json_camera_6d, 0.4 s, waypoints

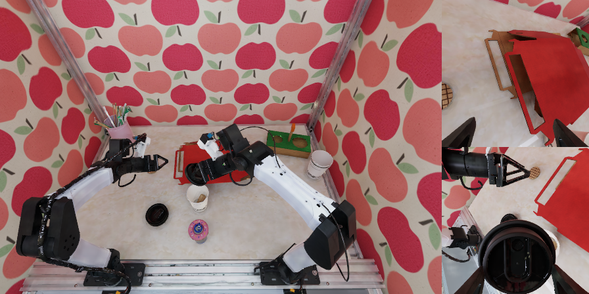R -65 89 716, -71 34 62, 61 -14 78, 70. L -262 64 889, 56 -3 83, 83 -10 -56, 79. Camera 861, -2 -65 -76
{"right": {"position": [-0.065, 0.089, 0.716], "rotation": [-0.350, -0.931, 0.104, 0.608, -0.141, 0.782], "gripper": 0.070}, "left": {"position": [-0.262, 0.064, 0.889], "rotation": [-0.100, -0.995, 0.026, 0.826, -0.097, -0.556], "gripper": 0.079}}

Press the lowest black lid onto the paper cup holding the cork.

{"right": {"position": [-0.053, 0.101, 0.716], "rotation": [-0.604, -0.789, 0.112, 0.669, -0.425, 0.610], "gripper": 0.064}, "left": {"position": [-0.331, 0.070, 0.944], "rotation": [0.015, -0.991, 0.135, 0.979, -0.013, -0.203], "gripper": 0.080}}
